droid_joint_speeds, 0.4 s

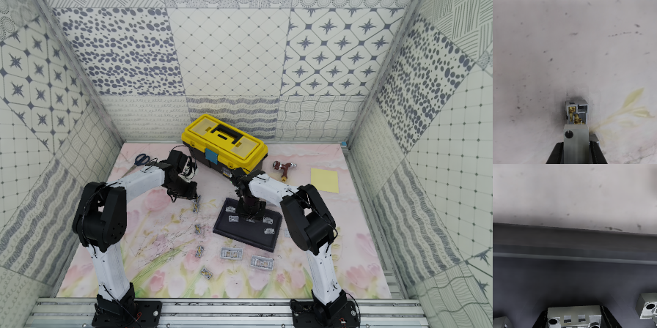R joints 34 121 88 -58 0 47, 320 -81 23, -2 0 -100, -22 -98 0, 35. L joints -15 114 81 -41 10 -2, 407 158 46, 19 -27 -94, -28 -94 21, 20. Camera -109 -63 886, 63 0 -77, 0 -100 0

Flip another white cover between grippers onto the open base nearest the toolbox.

[0.00, 0.00, 0.00, 0.00, 0.00, 0.00, 0.68, 0.01, 0.03, -0.05, 0.08, 0.00, 0.00, 0.91]
